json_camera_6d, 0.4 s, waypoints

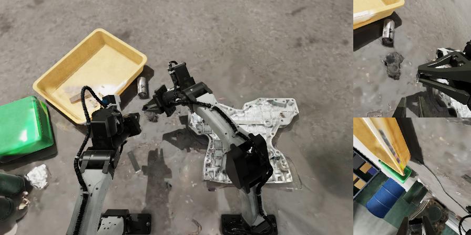R -106 -39 785, -84 24 49, 42 85 31, 16. L -145 -4 739, 28 -47 84, 86 -26 -43, 15. Camera 885, 0 -38 -92
{"right": {"position": [-0.106, -0.039, 0.785], "rotation": [0.338, -0.469, 0.816, 0.423, 0.850, 0.313], "gripper": 0.016}, "left": {"position": [-0.145, -0.004, 0.739], "rotation": [-0.421, -0.845, -0.331, 0.863, -0.261, -0.433], "gripper": 0.015}}

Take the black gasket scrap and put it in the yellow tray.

{"right": {"position": [-0.120, -0.032, 0.787], "rotation": [0.284, -0.468, 0.837, 0.427, 0.843, 0.327], "gripper": 0.000}, "left": {"position": [-0.144, -0.007, 0.751], "rotation": [-0.426, -0.845, -0.324, 0.863, -0.271, -0.427], "gripper": 0.014}}
